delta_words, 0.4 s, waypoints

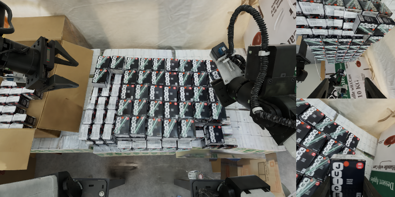R 220 398 252, 5 71 70, 85 -40 35, 48. L -194 336 231, 57 80 20, -14 -15 98, 58. Camera 631, -1 90 43, 100 1 0

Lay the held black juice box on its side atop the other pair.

R right 33 down 13 near 53 tipnear 11 cw 8 tipleft 6 close 6 L left 25 down 9 away 2 tipaway 3 tipleft 6 close 1
